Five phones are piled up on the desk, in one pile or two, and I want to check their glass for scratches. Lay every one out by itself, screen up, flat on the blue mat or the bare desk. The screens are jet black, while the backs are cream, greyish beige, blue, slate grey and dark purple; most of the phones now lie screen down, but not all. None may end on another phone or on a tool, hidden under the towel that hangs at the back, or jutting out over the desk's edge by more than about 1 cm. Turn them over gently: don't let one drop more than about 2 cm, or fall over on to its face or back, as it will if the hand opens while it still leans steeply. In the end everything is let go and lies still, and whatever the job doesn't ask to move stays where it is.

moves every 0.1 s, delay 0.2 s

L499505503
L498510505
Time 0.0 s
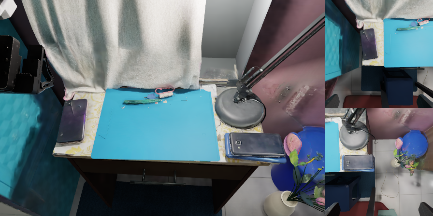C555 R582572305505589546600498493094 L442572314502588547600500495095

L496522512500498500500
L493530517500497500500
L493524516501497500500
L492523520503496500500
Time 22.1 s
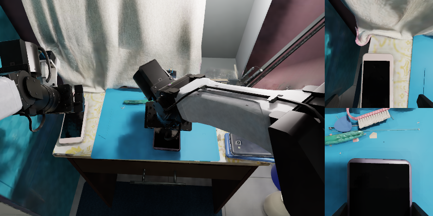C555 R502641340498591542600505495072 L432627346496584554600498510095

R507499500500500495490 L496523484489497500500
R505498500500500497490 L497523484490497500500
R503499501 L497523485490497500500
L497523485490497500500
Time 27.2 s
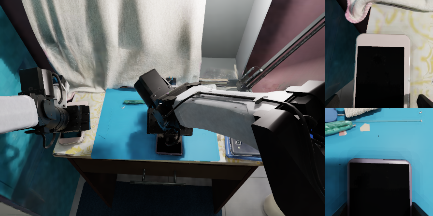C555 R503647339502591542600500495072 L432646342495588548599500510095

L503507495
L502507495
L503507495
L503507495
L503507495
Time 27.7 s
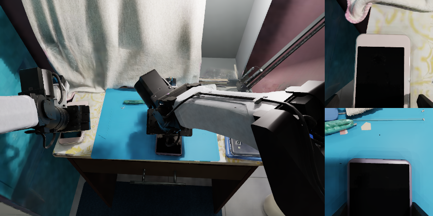C555 R503647339501591541600501495072 L432646342495588548599500510095

L503507495
L503507495
L502506496
L501504497
L501502499
hold
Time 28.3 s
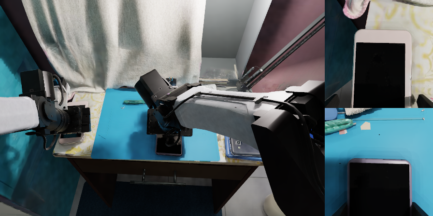C555 R503647339501591541600501495072 L432648341496588547599500510095

R500499501500500500514 L501501500499501500465
R500499500500500500513 L501501499499501500465
R500499500500500500510 L500501499499501500483
L500501499499501500491
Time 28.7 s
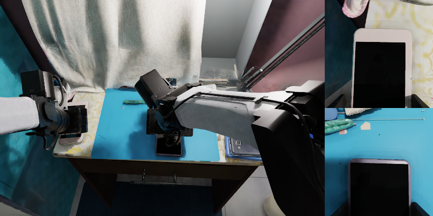C555 R503647339501591541600501495083 L432648341496588547600500510070

L500501499499501500491
L501501499499501500491
R500497500 L501501499
R500494500501500500500
R499487502502500501500 L500498500500500500490
R498479503504500502500 L500496501
R497470504505500504500 L500489503503500501490
R497462505507501505500 L500482504505500501490
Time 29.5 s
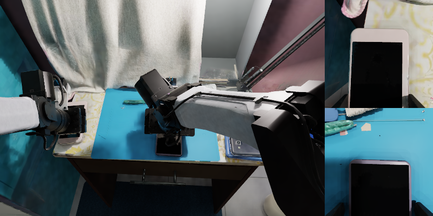C555 R503647339501591542600502495084 L432648341496588547600500509070

R503463503505504505500 L499473506507500501490
R509469500502508505500 L498464509510500502490
R520478494498515505500 L499458507510502502490
R527484490495521506500 L501457504508504502490
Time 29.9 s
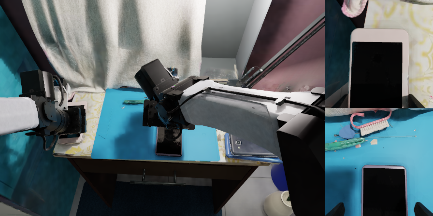C555 R502638341497588547600507494084 L432647341496588547600500509070

R532486487493525506500 L505465494503508501490
R535488484492527506500 L508471487498511499490
R535490482491528506500 L508483486497511498490
R535491480491528506500 L507492489497510498490
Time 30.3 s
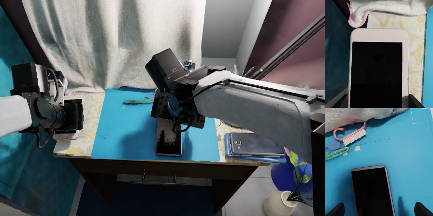C555 R511632340502590544595512472084 L433639339497587549600501503070

R535491480490528506500 L505500496500507499490
R535491479491529506500 L503505501503504499490
R534491479491529505500 L502503503503502499490
R533490479491529505500 L501500505504501499490
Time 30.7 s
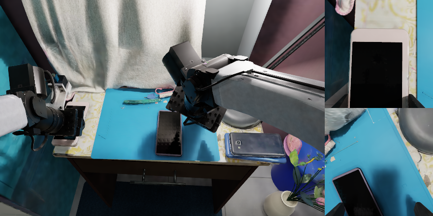C555 R521630337507592537585514450084 L435640335501590544600500496070

R532489479492529505500 L500494508505501499490
R532487480492529505500 L500492508505501499490
R532485481493529504500 L500492507505501499490
R531484482493529504500 L500492507504500499490
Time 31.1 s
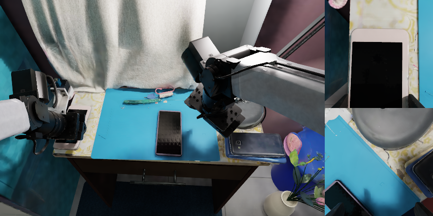C555 R533628332512596526565512425084 L435642334502590543600500495070

R530484482494529504500 L500492507504500499490
R530485481493529503500 L500492507504500499490
R530485480493529503500 L500492507504500499490
R530484481493529502500 L500492507504500499490
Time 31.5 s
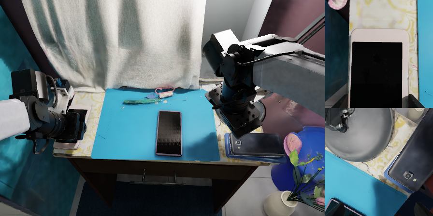C555 R543626330515597517540510409084 L435642334502590543600500495070

R529486480493528502500 L500492507504500499490
R527488480494526502500 L500492507504500499490
R518491483495519501500 L499493506504500499490
R512497485495514501500 L499494505503500499490
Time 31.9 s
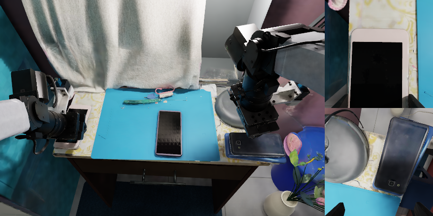C555 R553624327516598508514506401084 L435642335502590544600500494070

R507502487496511500500 L499494504
R506505488496509500500 L500494503
R505506488496507500500 L500495503
R504508489496505500500 L500495503
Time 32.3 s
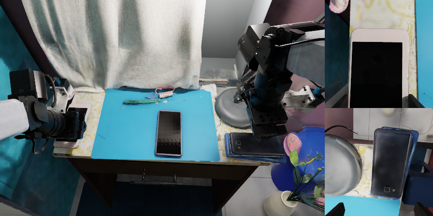C555 R556624325516599505502505400084 L435642335503589545600499495070

R502509491497504500500 L499495503
R501509492497502500500 L499495503
R501510493497502500500 L499495503
R501510493497502500500 L500495503
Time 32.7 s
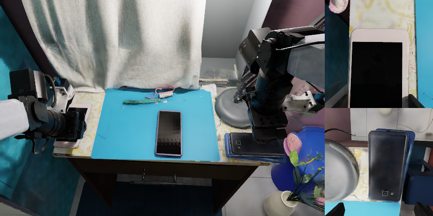C555 R557626324516599504499504400084 L435642335503589545600499495070

R501509493497502500500 L500495503
R501507492497502499500 L500495503
R501505493497502499500 L499495503
R501504492496502499500 L499495503
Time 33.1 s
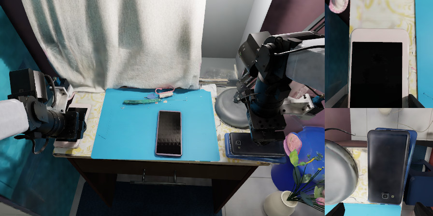C555 R557628324516599504499505400084 L435642335503589545600499495070

R501503492496501499500 L500495503
R501503492496501499500 L499495503
R501503492496501499500 L499495503
R501503492496501499500 L500495503
R501503492496501499500 L500495503
R501503492496501499500 L499495503
R501503492496501499500 L499495503
R501503492496501499500 L499495503
R501503494497501499500 L500495503
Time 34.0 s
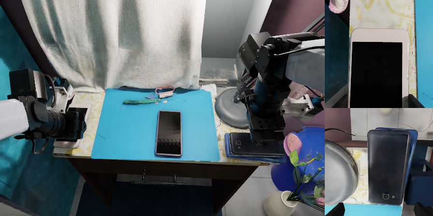C555 R557628324516599504498504400084 L435642335503589545600499495070

R501503495 L500495503
R501503497 L499495503
R501503497 L499495503
R501503497 L500495503
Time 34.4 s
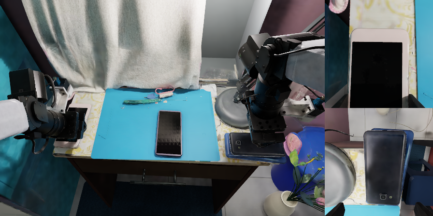C555 R557628323516599503497503400084 L435642335504589545600499495070

R501503497 L500495503
R501503497 L499495503
R501502498 L500495503
R501502498 L500495503
R501502498 L499495503
R501502498 L499495503
R501502498 L499495503
R501502498 L500495503
R501502499 L500495503
R501501499 L499495503
L499495503
L500495503
R501504500499500500508 L499497503
R501507499499500500507 L500498503
R502516499 L500503503
R502522499 L500507502
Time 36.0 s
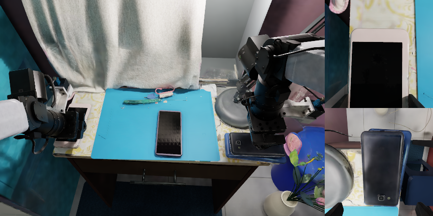C555 R557629322517599501497502400088 L435642335503589545600499495070

R502525502 L500512500
R502523505 L501517497
R501517508504500501500 L501519495
R500514509504500501500 L501518495
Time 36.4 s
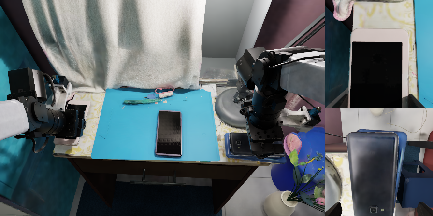C555 R558636319517598497497498400090 L435642337503587549600500495070

R500512509504500501500 L501516496
R500511508503500500500 L501515496
R500510507 L501514496
R500509507 L501512495
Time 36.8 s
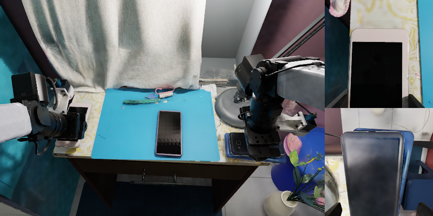C555 R558640320517599499496499400090 L435644337503587549600500495070

R500509506 L501511495
R500510505 L501510495
R500508505 L502511494
R500505505 L502511494
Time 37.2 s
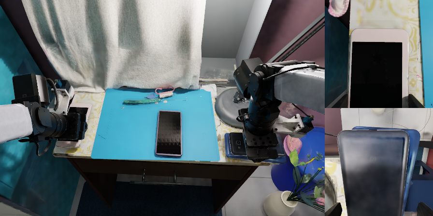C555 R558643320517599499496500400090 L434645337503587549600500495070

R500502506 L502511494
R500501505 L501511493
R501501505 L502511493
R500501505 L502511493
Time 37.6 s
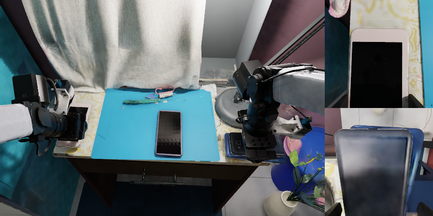C555 R558644321517599499496500400090 L434645337503587549600500495070

R501501504 L502511494
R501501504 L502511494
R500501504 L501511494
R500501504 L502510494
R501501504 L502510494
R501501504 L502510494
R500501504 L502510494
R501501504 L502510494
R501501504 L501509494
R501501504 L501507496
R501501504 L500503498
R501501504
R501501503
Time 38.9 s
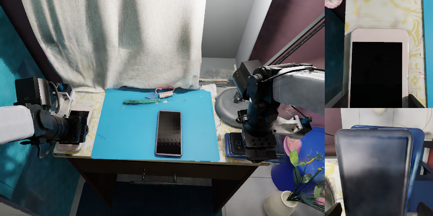C555 R558644321517599500496500400090 L435647336503588547600499495070

R501501502
hold
hold
R500500500500500500467 L500500499500500500517
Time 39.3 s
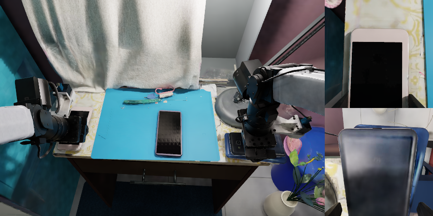C555 R558644321517599501496502400090 L435647336503588547600499495070

R500500500500500500467 L500500500500500500517
R500500501500500500482 L500500499500500500512
R500498500500500500490 L500501497
R500497500500500500490 L501502496
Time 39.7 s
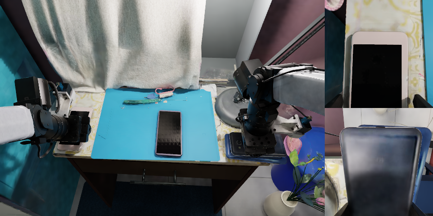C555 R558644322517599501496502400068 L435647337503588548600499494085

R500497500500500500490 L501502496
R500498500 L500503495
R500498500 L501503495
R500498500 L501503495
R500498500 L501503495
R500498500 L500503495
R500498500 L501503495
R500498500 L501503495
R500498500 L501503495
R500498500 L501503495
R500495500 L500500495498499500500
R500493501502500500490 L500498496499499500500
R499486503504500501490 L500490499502499501500
R499478505507500501490 L499482502504499502500
